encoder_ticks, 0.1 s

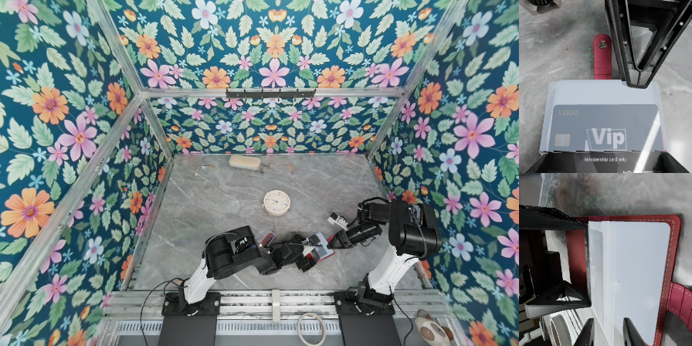R joints -13 106 47 -61 -46 -47, 195 -231 40, -18 78 -60, 25 -55 -79, 24. L joints -68 121 48 43 -2 -1, 188 -151 20, 35 -79 -50, -91 -41 -1, 84. Camera -110 62 911, 62 0 -78, 0 -100 0
1895,3253,2580,1354,1524,1512,24,1273,3425,2597,2537,2022,2038,84

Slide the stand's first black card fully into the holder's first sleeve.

1913,3247,2564,1377,1513,1536,24,1273,3425,2597,2537,2022,2038,64
